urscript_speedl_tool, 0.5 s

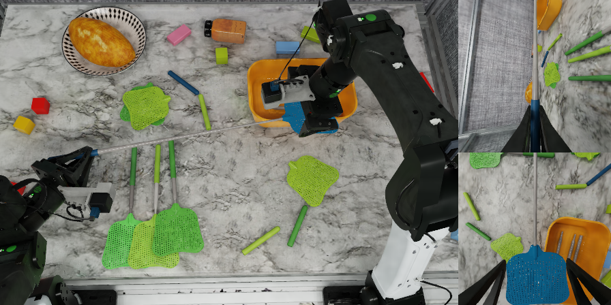R 149 703 357, -33 94 -8, -21 1 98, 89. L -262 711 268, 47 26 84, 7 94 -33, 12. Camera 850, 2 93 36, 100 -2 0

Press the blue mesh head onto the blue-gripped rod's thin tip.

speedl(in_tool([0.050, -0.001, 0.015, 0.01, 0.03, 0.00]), a=5) # right
rq_move(119) # right
speedl(in_tool([0.037, -0.002, 0.027, 0.02, 0.04, 0.03]), a=5) # left
rq_move(255) # left
